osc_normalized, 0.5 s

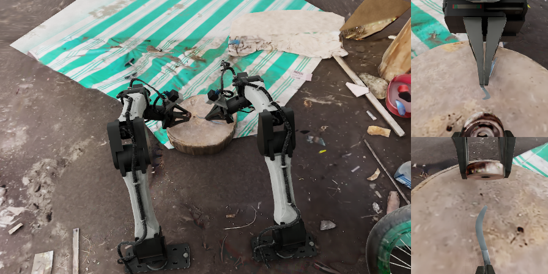R 477 -3 97, -7 87 -49, 100 7 -2, 1. L 472 85 126, 8 -93 -37, -100 -10 2, 31. Camera -128 44 878, 55 -3 -83, -8 -100 -2

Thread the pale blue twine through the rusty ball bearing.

[-0.002, 0.006, -0.010, 0.001, 0.001, 0.005, 1.00, 0.002, -0.095, 0.047, -0.003, -0.046, -0.048, 1.00]
